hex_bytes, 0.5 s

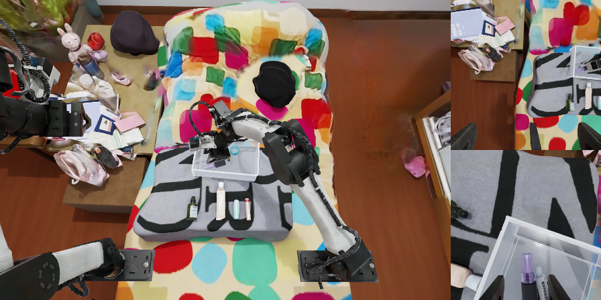R -60 863 407, -53 83 -20, -25 7 97, 40. L -349 471 306, 0 88 48, 100 -1 0, 94. Camera 964, 1 89 45, 100 -1 0

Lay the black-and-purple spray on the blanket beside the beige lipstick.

7F087685A81E8727228F7800800800800800800000
